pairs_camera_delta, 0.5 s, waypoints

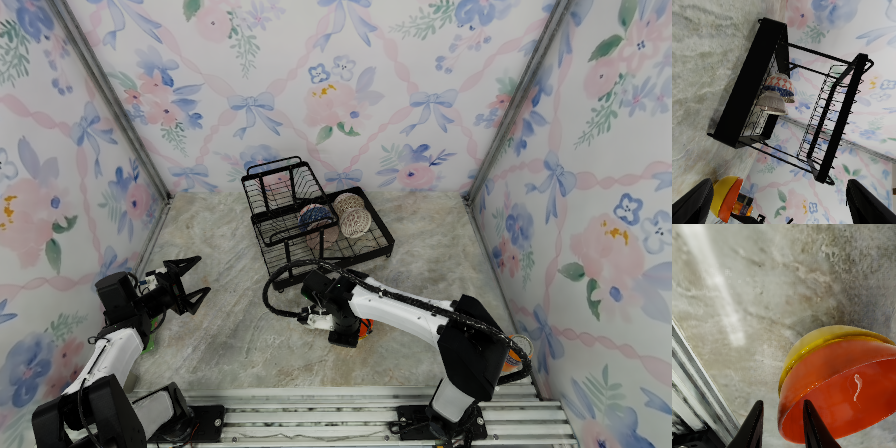R 26 278 814, 4 60 80, 20 -79 58, 29. L -346 131 822, 59 -42 69, -5 -87 -49, 93. Camera 895, 2 -64 -77

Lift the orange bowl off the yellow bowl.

R: position x=+5 y=+6 z=+3 rotation rx=-0.7 ry=+0.7 rz=-0.4 grip=-9
